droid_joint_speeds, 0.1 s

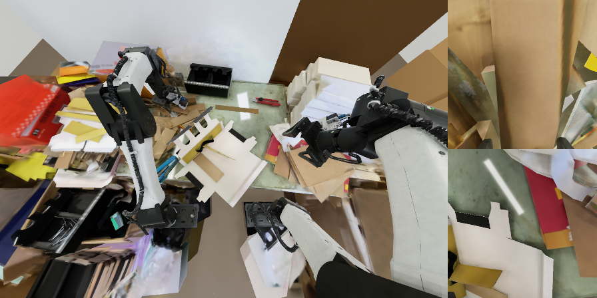R joints -29 69 61 -71 -24 17, 226 -245 166, 35 28 -89, -60 -66 -44, 93. L joints 7 145 135 -77 2 117, 496 253 39, 5 -4 -100, -94 35 -6, 43. Camera 52 -3 547, 38 -1 -92, -1 -100 1

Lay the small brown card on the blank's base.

[0.00, 0.00, 0.00, 0.00, 0.00, 0.00, 0.00, 0.00, -0.02, -0.03, 0.01, -0.01, 0.00, 0.53]
